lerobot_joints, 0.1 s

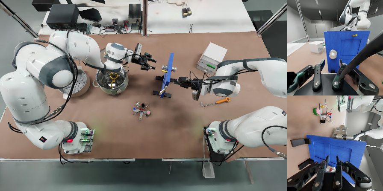R joints 31 -16 1 -168 135 132 102, 322 -196 212, 36 86 -37, 0 39 92, 28. L joints -37 34 0 -104 -97 119 136, 463 -57 205, -20 -94 -28, -98 21 0, 56. Camera -51 22 935, 35 1 -94, 0 -100 -1
{"right_j1.pos": 31.2, "right_j2.pos": -16.1, "right_j3.pos": 1.0, "right_j4.pos": -168.2, "right_j5.pos": 135.3, "right_j6.pos": 131.8, "right_j7.pos": 102.1, "right_grip.pos": 32, "left_j1.pos": -36.7, "left_j2.pos": 33.9, "left_j3.pos": -0.2, "left_j4.pos": -103.9, "left_j5.pos": -97.4, "left_j6.pos": 118.9, "left_j7.pos": 136.3, "left_grip.pos": 65}

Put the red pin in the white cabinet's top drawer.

{"right_j1.pos": 28.1, "right_j2.pos": -10.9, "right_j3.pos": -0.9, "right_j4.pos": -166.1, "right_j5.pos": 142.2, "right_j6.pos": 129.0, "right_j7.pos": 98.9, "right_grip.pos": 32, "left_j1.pos": -36.7, "left_j2.pos": 33.9, "left_j3.pos": -0.2, "left_j4.pos": -103.9, "left_j5.pos": -97.4, "left_j6.pos": 118.9, "left_j7.pos": 136.3, "left_grip.pos": 65}
